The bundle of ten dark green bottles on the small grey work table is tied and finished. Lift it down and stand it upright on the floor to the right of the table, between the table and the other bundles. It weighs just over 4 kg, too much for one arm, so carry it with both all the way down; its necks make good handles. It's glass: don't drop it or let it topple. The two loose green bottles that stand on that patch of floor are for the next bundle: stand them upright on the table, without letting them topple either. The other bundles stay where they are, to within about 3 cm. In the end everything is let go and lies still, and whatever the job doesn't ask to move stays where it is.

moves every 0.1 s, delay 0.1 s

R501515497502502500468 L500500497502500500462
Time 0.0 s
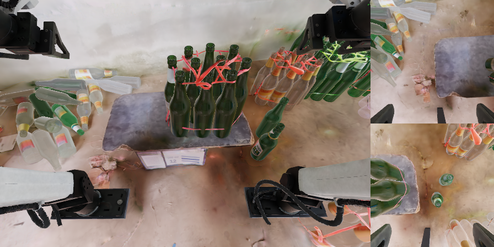C556 R579561346498589545600501502094 L419558343499587549600500501094

R501529494504503500468 L500500495504500500462
R501531492506504500483 L500500493505500500481
R502524495512505498500 L500496490509499500500
R505521499515506498500 L500494488512499500500
R506527498515507498500 L501495486513500500500
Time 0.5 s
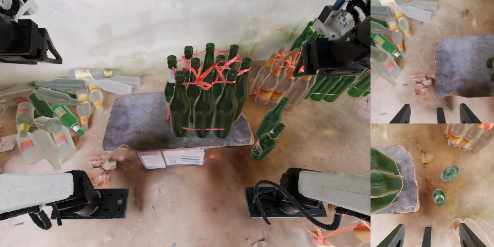C556 R578576341498590544600502501063 L418561340498587550600501503057

R507529500514508498500 L501494487514500499500
R508529501515509498500 L502494489515501499500
R508528502515509498500 L502494490515502499500
R510528502515509497500 L503494490516502500500
R511527502515509496500 L503493490516503500500
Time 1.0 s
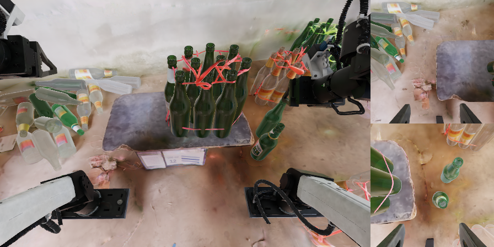C556 R578594336500585552600502495063 L418561332496579561600500506057

R511527502515509496500 L504493490516503500500
R511527502515510496500 L503492491516503500500
R511523503515509496500 L504493492515504501500
R511518504514509496500 L505493494513504501500
R511512506513508497500 L506493496512505501500
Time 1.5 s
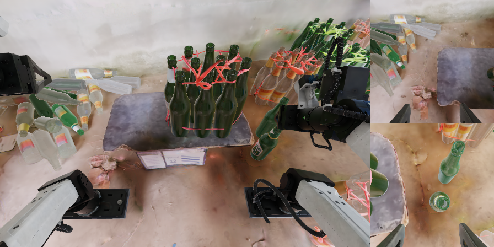C556 R579611332506580560599501489063 L417562326494569572600499509057

R510503507511507497500 L505492499510505501500
R509501507510506497500 L504494501508505501500
R509500506509506497500 L505493501507505501500
R508502504508505498500 L505494500507504501500
R507502504507505498500 L505493500507504501500
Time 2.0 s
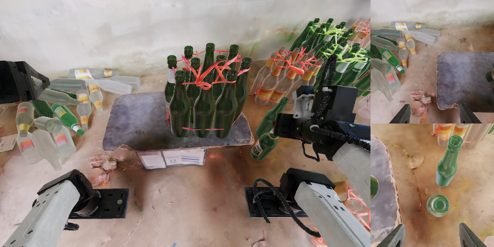C556 R580617332509576564599501485063 L418561324494564577600499509057

R507500504507505498500 L504494500507504501500
R507500504507505498500 L504494500507504501500
R506500503507505498500 L504494500506504501500
R506500503507505498500 L505494501506504502500
R506497504506504498500 L505494501505504502500
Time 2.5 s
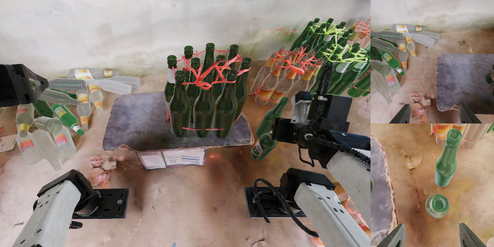C556 R581621331511574566599500483063 L418561323494561579600498509057

R506494505506504498500 L505494501505504501500
R506492505505503498500 L505494502505504501500
R505493505505503499500 L504495502504503501500
R505493504504503499500 L504496502503503501500
R504494504504503499500 L502497502502502501500
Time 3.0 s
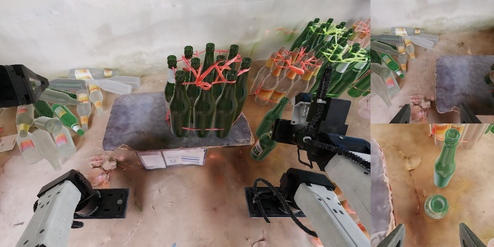C556 R581621331512573567598500482063 L418561323495559580600499507057

R504495503504503499500 L501498501
R503496502503502499500
R502498501
hold
hold
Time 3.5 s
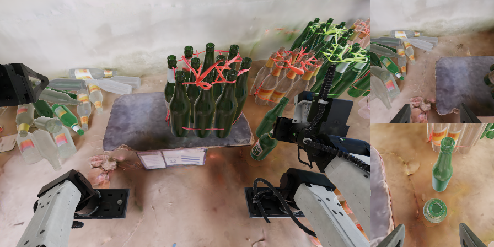C556 R582620332514570570598500480063 L419560323496558581600500505057

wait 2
R501507503
R503514506
R505524513500501500500
R507532518
R508528520
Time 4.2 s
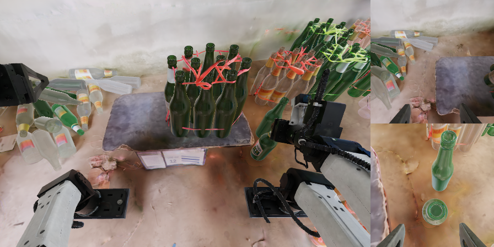C556 R583626334514572568598500479063 L419560323496558581600500505057

R509518524506501498500
R509505526509501497500
R509499527510501497500
R506494520509500498500
R504493513507500498500
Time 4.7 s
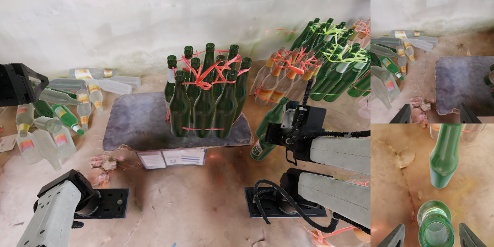C556 R584637338515574565598500478063 L419560323496558581600500505057

R503493508505500499460
R502497504502500500460
R501500501501500500460
R500501501500500500471
R500501501500500500471
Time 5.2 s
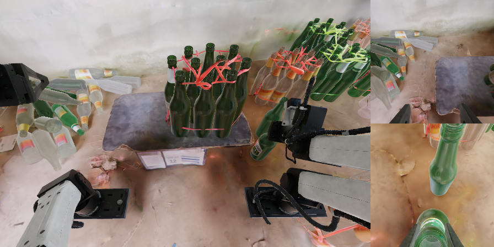C556 R585636341516571569598500478029 L419560323496558581600500505057

R500501501500500500471
R500491500
R500482500
R499459499
R500437503
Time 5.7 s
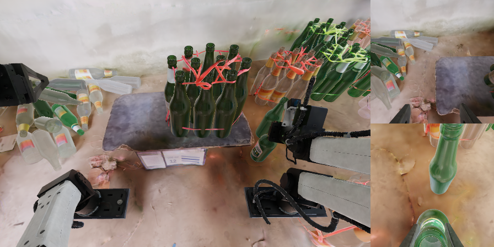C556 R585635339515572567598500478029 L419560323496558581600500505057

R500415510504499499490
R499406510505498499490
R496411502502498500490
R493417495499497500490
R490419492499496501490
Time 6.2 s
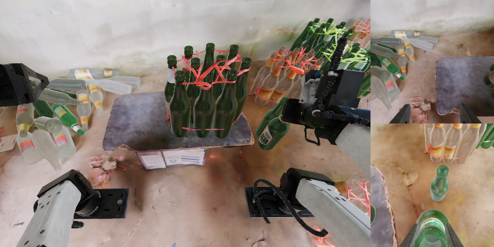C556 R585607342516571569598500478029 L419560323496558581600500505057

R490415492500496500490
R490416494502496500490
R490420496502496500490
R491441495502496500490
R492459495502497500490
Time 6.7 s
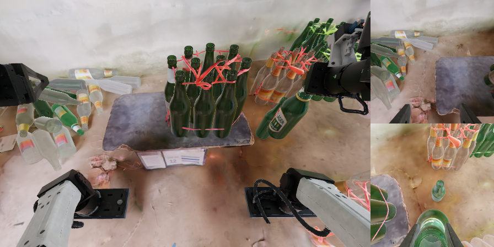C556 R584578340515572568598500479029 L419560323496558581600500505057

R492476495502497500490
R493481497502497500490
R495479500505497499490
R496475503507498499490
R496472504509498498490
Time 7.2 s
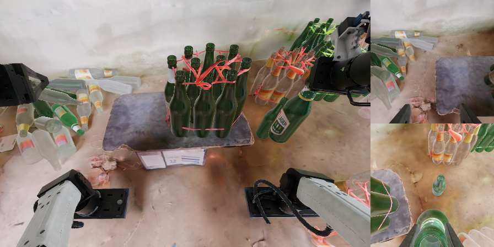C556 R583577338513576564598500480029 L419560323496558581600500506056

R496472505509497498490
R497475505508498498490
R498483503506499499490
R499491501504499499490
R499495500
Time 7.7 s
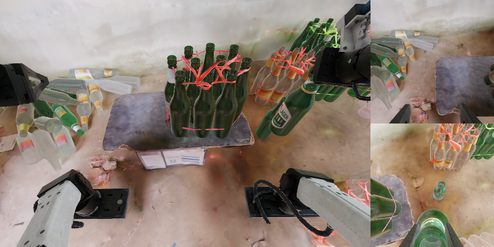C556 R582572339513572568598500482029 L419560323496558581600500506056

R500496500
R500497501
R501498502
R501499502
R501499502
R501499502
R501499502
hold
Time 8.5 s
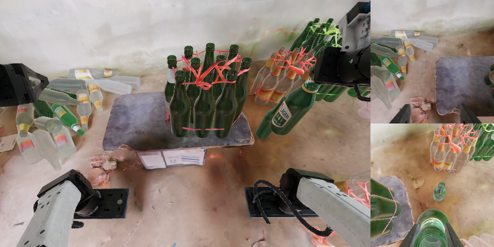C556 R582570339513571569598500482029 L419560323496558581600500506056

hold
hold
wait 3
R486501493500493500490
R472501486500487500490
R468501482499484500490
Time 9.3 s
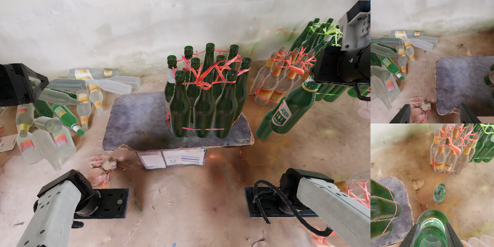C556 R581569339512570571599499484029 L419560323496558581600500506056

R463504476497482501490
R462511473494481501490
R457513471493478501490
R456513469494477501490
R458512469494476500490
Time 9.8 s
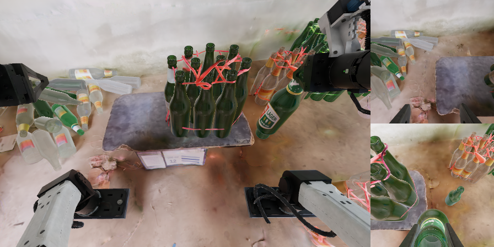C556 R566566332493567574600499510030 L419560323496558581600500506056

R460513470493476500490
R462515471493476499490
R462514471493476499490
R462513473494476499490
R463512475494477498490
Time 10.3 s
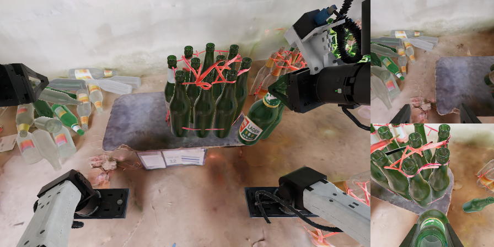C556 R548567322467567566589499545030 L419560323496558581600500506056

R463512479495480498490
R462512482495481498490
R463511488496484497490
R461510495497487497490
R458508501498488497490
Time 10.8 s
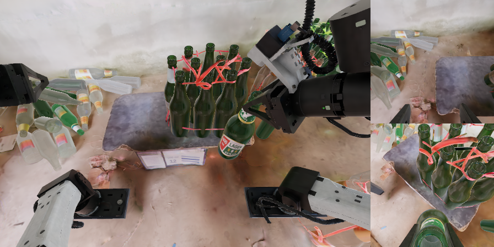C556 R531568312446569549567500574030 L419560323496558581600500506056

R456504502499489499490
R456501503500490500490
R455498503501491502490
R453495505501492502490
R453492505502492503490
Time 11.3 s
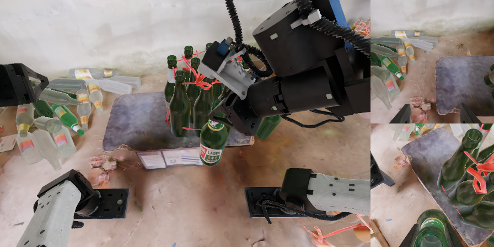C556 R513572310442573535551500586030 L419560323496558581600500506056

R452491508502494503490
R452493509501494503490
R453494509501495502490
R453495511501496502490
R453495512501496502490
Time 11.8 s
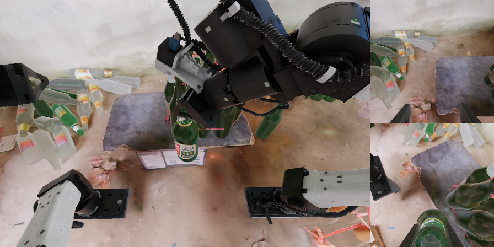C556 R495571313438572530544500590030 L419560323496558581600500506056

R454495514501497502490
R456496518
R457496521501499502490
R459497523
R465497529500502501490
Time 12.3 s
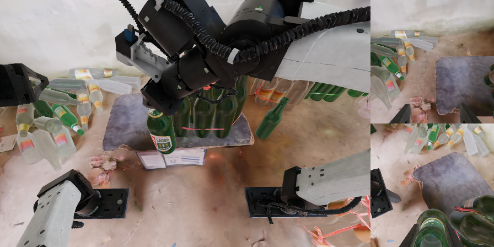C556 R478571319437572530542499591030 L419560323496558581600500506056

R469498533500503501490
R474498538500505501490
R478499541500506501490
R480500542500506500490
R481501542499506500490
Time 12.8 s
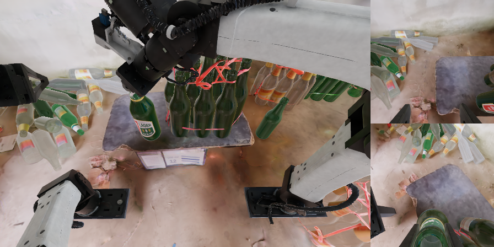C556 R465570333438571533547500588030 L419560323496558581600500506056

R484502543499506499490
R488505543499506498490
R491508542498506497490
R493514541497506496490
R495519537496505496490
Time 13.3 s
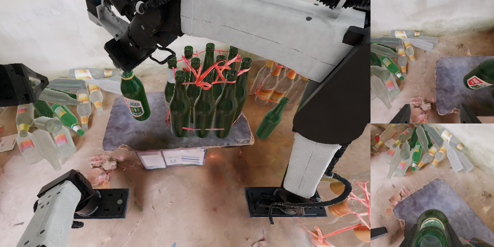C556 R456568351438567540554499584030 L419560323496558581600500506056

R497522531496505495490
R499521524496504495490
R501522515496503496490
R502522509497502496490
R503521506497501497490
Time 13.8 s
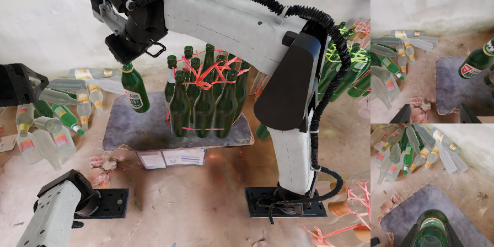C556 R453572362441569543559499581030 L419560323496558581600500506056

R503524506497501497490
R502526507497502497490
R502528507497501497490
R502525506497501497490
R501525506497501497490
